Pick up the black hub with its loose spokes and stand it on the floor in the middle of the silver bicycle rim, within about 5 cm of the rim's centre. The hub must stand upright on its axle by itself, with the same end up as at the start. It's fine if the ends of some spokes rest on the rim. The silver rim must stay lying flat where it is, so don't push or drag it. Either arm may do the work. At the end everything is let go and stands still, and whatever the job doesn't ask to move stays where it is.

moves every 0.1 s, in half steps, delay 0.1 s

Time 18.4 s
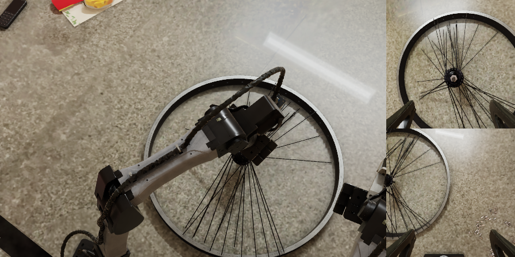C564 R590745326517589543592502460093 L534756374527585546570516430093

L503502503
L503502503
L503504503
L503506503
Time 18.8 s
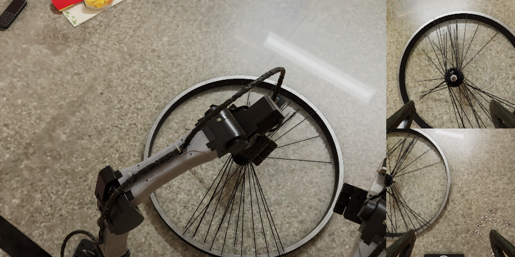C564 R590745326517589543592502460093 L534755374527584546570516430093

L503508503
L503506503
L503504501
hold
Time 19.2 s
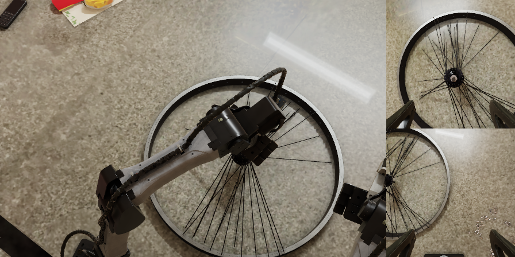C564 R590745326517589543592502460093 L534756374526585546570517430093

hold
hold
hold
hold
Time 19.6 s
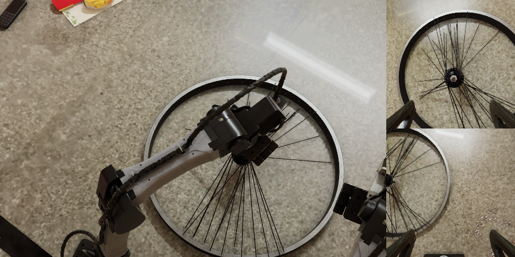C564 R590745326517589543592502460093 L534757374526585546570517430093

hold
hold
hold
hold
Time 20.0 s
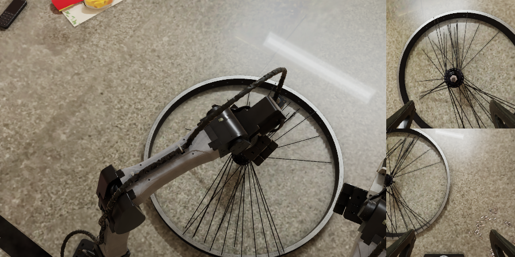C564 R590745326517589543592502460093 L534756374526585546570517430093

hold
hold
hold
hold
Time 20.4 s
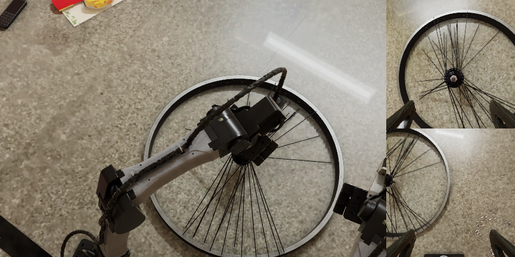C564 R590745326517589543592502460093 L534756374526585546570517430093

done
